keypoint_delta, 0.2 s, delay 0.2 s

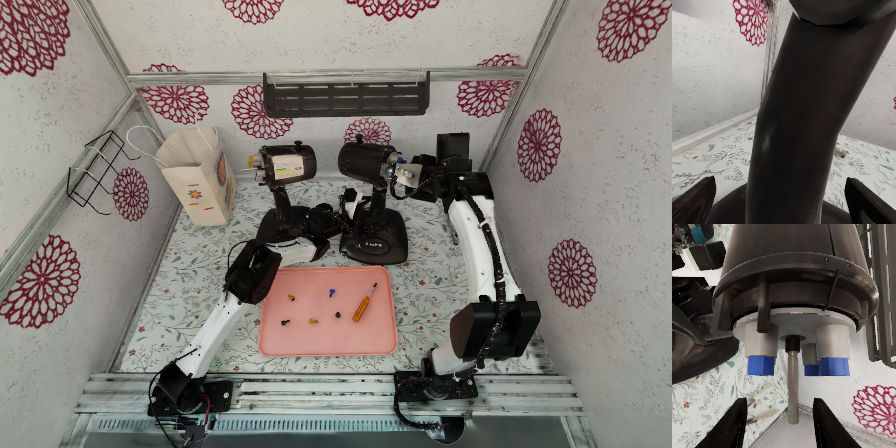R 174 568 586, -25 60 76, 22 -73 65, 46. L 102 778 658, 91 -9 41, 40 -13 -91, 92. Camera 894, -2 79 61, 100 3 0

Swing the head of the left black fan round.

R505505420487488515509469517 L437466447500506510498491501
